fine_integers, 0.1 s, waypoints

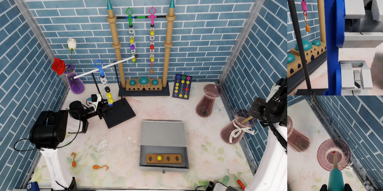R 244 -466 356, 56 -36 -74, -54 -84 0, 20. L 450 176 143, 47 -88 -1, -88 -47 0, 51. Camera -89 -39 847, 65 3 -76, 1 -100 -3
24424,-46566,35589,26511,-7755,10167,1973,44966,17567,14341,15703,-9458,15566,5098

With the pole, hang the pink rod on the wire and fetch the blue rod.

25572,-47164,33070,26527,-7771,10178,0,45222,17877,14458,15782,-9376,15748,3265
